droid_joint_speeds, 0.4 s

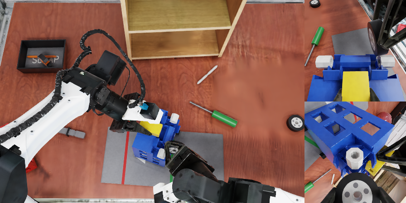R joints 74 65 38 -19 35 -86, 174 -39 158, 70 39 -60, 25 65 72, 52. L joints -28 100 71 -50 51 77, 237 26 146, -27 -74 -62, -94 34 0, 30. Camera 22 22 855, 37 0 -93, 0 -100 0

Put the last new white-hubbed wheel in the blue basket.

[0.00, 0.00, 0.00, 0.01, 0.00, 0.00, 0.88, 0.00, 0.00, 0.00, 0.00, 0.00, 0.00, 1.00]
